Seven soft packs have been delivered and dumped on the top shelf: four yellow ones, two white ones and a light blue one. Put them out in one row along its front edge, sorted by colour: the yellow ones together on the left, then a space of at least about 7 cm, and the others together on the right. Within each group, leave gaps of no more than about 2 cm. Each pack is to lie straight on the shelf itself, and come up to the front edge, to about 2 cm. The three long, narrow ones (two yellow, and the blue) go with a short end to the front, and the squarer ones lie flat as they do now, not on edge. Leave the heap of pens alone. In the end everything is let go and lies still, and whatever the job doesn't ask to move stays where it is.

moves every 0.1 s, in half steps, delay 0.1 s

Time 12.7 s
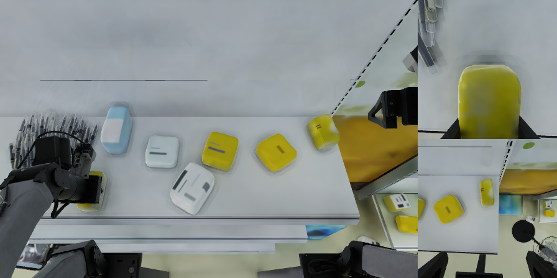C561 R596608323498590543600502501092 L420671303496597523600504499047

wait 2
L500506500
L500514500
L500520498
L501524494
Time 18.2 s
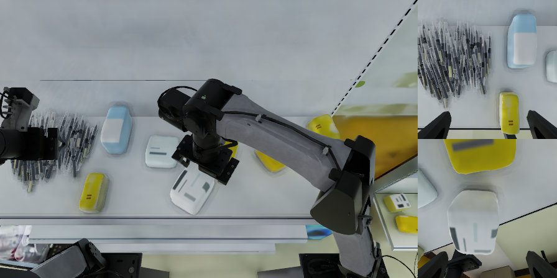C561 R496647307495599491587500452092 L404632320500589546600501499089

R474514475487508495500
R482510474489506496500
R491512474487504494500
R492512476487504494500
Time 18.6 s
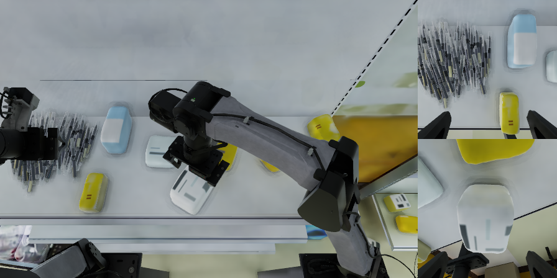C561 R491648306492599489586501449092 L404632320500589546600501499089

R490514478489502494500
R492516476487502492500
R491514474487502492500
R495512475489502492500
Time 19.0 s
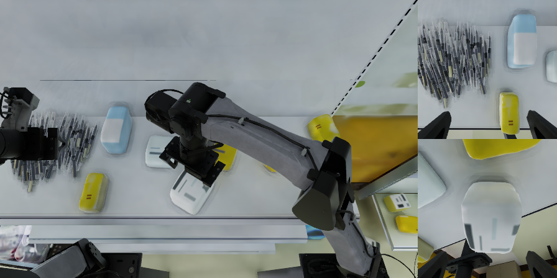C561 R488649307490599489585502448092 L404632320500589546600501499089

R505512472488502490500
R509510473488502490500
R511508474488502490500
R511508474490500490500
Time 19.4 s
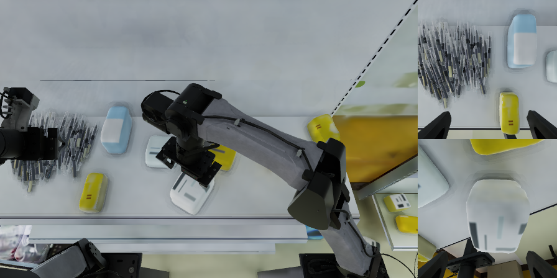C561 R487650306490599488585502447092 L404632320500589546600501499089

R513508474490500490500
R510508477490500490500
R509506483493500493500
R508504491495500495500
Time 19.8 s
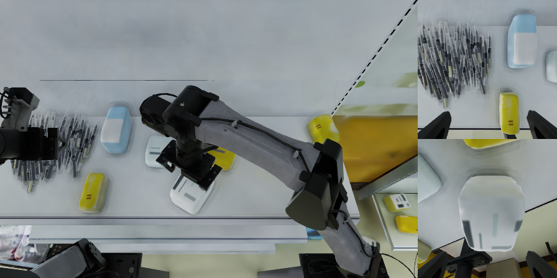C561 R487651304493599485585497447092 L404632320500589546600501499089

R507500495
R504498499
hold
hold
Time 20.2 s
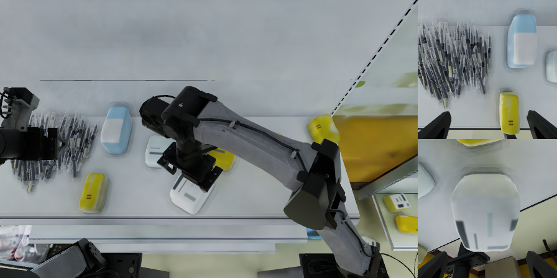C561 R488651303495598483585496447092 L404632320500589546600501499089

hold
hold
R491502502496500509500
R483506503491500517500
R483514503489502516500
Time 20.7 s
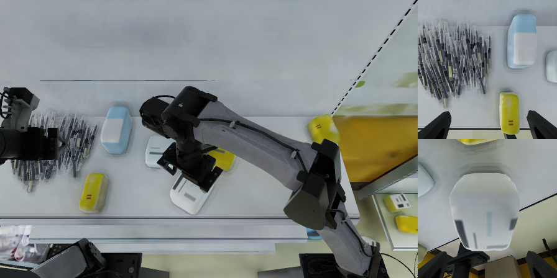C561 R488651302494598481585495447092 L404632320500589546600501499089

R483518503493500515500
R488520510500500512500
R491520515504500509500
R491514515506500509500
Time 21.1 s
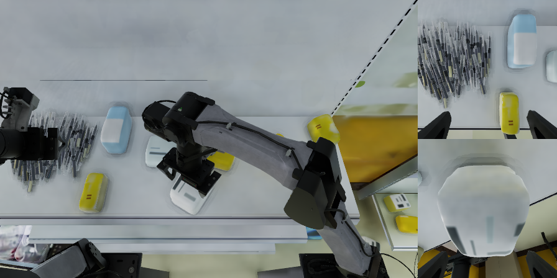C561 R487656301493597476585493447092 L404632320500589546600501499089

R491510517506500509500
R493512515506500509500
R494512513506500509500
R496512511504500509500
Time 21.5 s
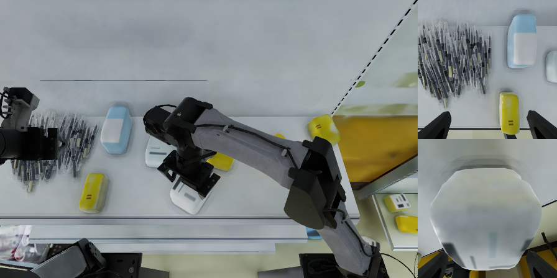C561 R487660301493597476585493447092 L404632320500589546600501499089

R495508513506500509500
R495498513506500509500
R496498511506500509500
R496496511506500509500
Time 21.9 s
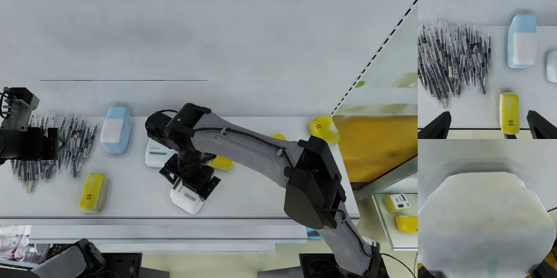C561 R487664300493597476584493447092 L404632320500589547600501499089

R498496512504500509500
R498496512506500509500
R498498512504500509500
R500496510505500507500
